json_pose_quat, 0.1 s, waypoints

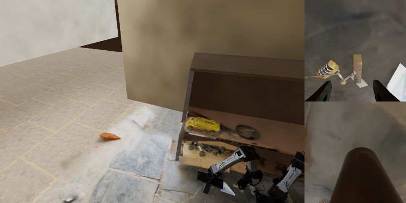R 220 -332 80, 1 2 -100, -76 -64 -2, 8. L 147 -71 49, 1 1 -100, -80 59 0, 66. Camera -866 368 1417, 78 35 -53, 41 -91 0
{"right": {"position": [0.220, -0.332, 0.080], "rotation": [0.013, -0.907, 0.421, 0.000], "gripper": 0.008}, "left": {"position": [0.147, -0.071, 0.049], "rotation": [0.005, -0.450, 0.893, 0.003], "gripper": 0.066}}

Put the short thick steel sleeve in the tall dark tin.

{"right": {"position": [0.211, -0.334, 0.077], "rotation": [0.001, -0.905, 0.425, 0.006], "gripper": 0.000}, "left": {"position": [0.140, -0.069, 0.047], "rotation": [0.002, -0.453, 0.892, 0.006]}}
